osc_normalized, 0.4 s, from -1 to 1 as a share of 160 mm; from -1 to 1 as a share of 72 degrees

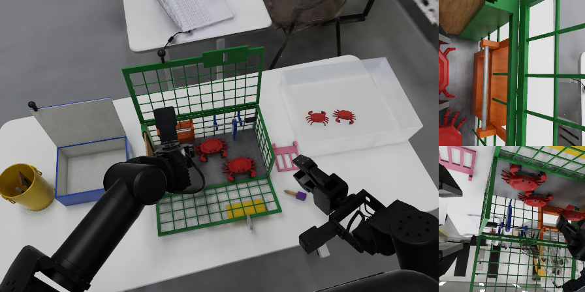R 417 -202 150, 90 34 -29, 25 15 96, 54. L 577 83 65, 61 0 -80, -2 -100 -1, 64. Camera 153 62 863, 46 -11 -88, -24 -97 0

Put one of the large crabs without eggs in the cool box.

[0.000, 0.000, 0.000, 0.000, 0.000, 0.000, -0.01, -0.256, 0.001, 0.516, -0.187, 0.007, -0.007, -0.07]
